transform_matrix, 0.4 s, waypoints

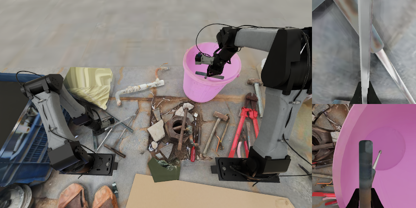R 473 -251 317, 12 13 -98, 93 -37 6, 19. L 218 427 22, 0 -3 -100, -88 -48 1, 9. Camera -13 10 863, 47 5 -88, 3 -100 -4
right matrix: 0.353 0.928 0.121 0.473 0.921 -0.367 0.132 -0.251 0.167 0.064 -0.984 0.317; gripper: 0.019
left matrix: 0.478 -0.878 0.005 0.218 -0.878 -0.478 -0.027 0.427 0.026 0.009 -1.000 0.022; gripper: 0.009

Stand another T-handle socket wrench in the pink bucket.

right matrix: 0.347 0.932 0.109 0.468 0.924 -0.359 0.132 -0.249 0.162 0.055 -0.985 0.315; gripper: 0.000
left matrix: 0.513 -0.859 -0.005 0.226 -0.858 -0.512 -0.045 0.420 0.036 0.027 -0.999 0.094; gripper: 0.000
